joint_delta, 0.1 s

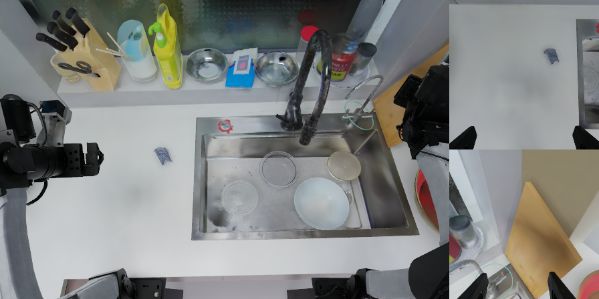R joints -10 89 79 -14 23 8, 456 -464 314, 76 -54 -36, -57 -82 2, 59. L joints 14 75 98 -85 7 11, 268 357 312, 49 0 -87, 2 -100 1, 95. Camera 0 21 861, 46 2 -89, 0 -100 -2

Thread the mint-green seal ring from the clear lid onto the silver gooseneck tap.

R500501496501501500501
